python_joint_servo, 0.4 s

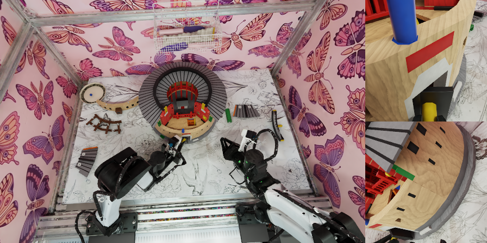R joints 22 61 8 33 -2 47, 287 -180 122, 86 38 -35, 3 -71 -70, 19. L joints -44 123 29 81 -1 1, 317 2 50, 72 -66 -24, -68 -74 0, 11. Camera 25 7 869, 44 -2 -90, -6 -100 -1
right.servo_j([0.390, 1.057, 0.134, 0.585, -0.027, 0.826])
right.gripper.move(0.019)
left.servo_j([-0.772, 2.146, 0.499, 1.412, -0.017, 0.011])
left.gripper.move(0.011)

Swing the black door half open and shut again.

right.gripper.move(0.020)
left.servo_j([-0.680, 2.123, 0.506, 1.356, 0.215, 0.080])
left.gripper.move(0.000)
